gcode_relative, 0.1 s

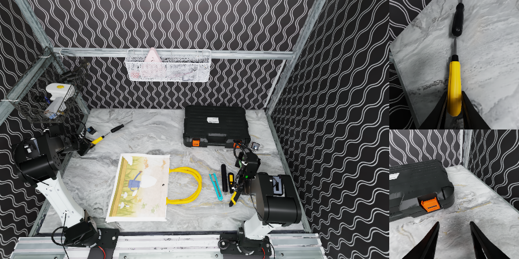R 382 -353 72, 87 -26 -42, -31 -95 -6, 53. L 443 469 20, 63 -24 -74, -60 -75 -27, 21. Camera -133 -84 893, 63 0 -78, 4 -100 3

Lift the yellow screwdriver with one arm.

T1 G91 G1 X-5.0 Y11.0 Z15.4 A3.2 B1.8 C2.5 S50.4
T2 G91 G1 X-5.6 Y-18.6 Z9.3 A-0.1 B0.2 C0.0 S15.2
